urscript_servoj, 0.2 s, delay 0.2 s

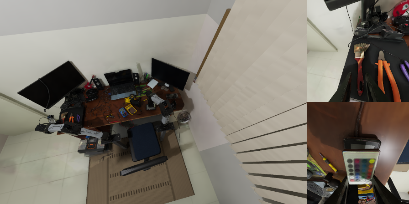R joints 20 91 61 -49 -4 116, 286 -190 74, 14 13 -98, -99 10 -12, 52. L joints 74 135 118 -38 45 52, 271 823 128, 79 19 -58, 17 -98 -8, 32. Camera -348 -103 1239, 50 -10 -86, -21 -98 -1
servoj([0.3492, 1.5956, 1.0605, -0.8631, -0.0720, 2.0270]) # right
rq_move(112) # right
servoj([1.2917, 2.3628, 2.0555, -0.6612, 0.7893, 0.9026]) # left
rq_move(167) # left

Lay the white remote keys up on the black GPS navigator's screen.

servoj([0.3617, 1.6406, 1.1173, -0.8821, -0.0744, 2.0402]) # right
rq_move(225) # right
servoj([1.2917, 2.3628, 2.0568, -0.6641, 0.7881, 0.9026]) # left
rq_move(164) # left
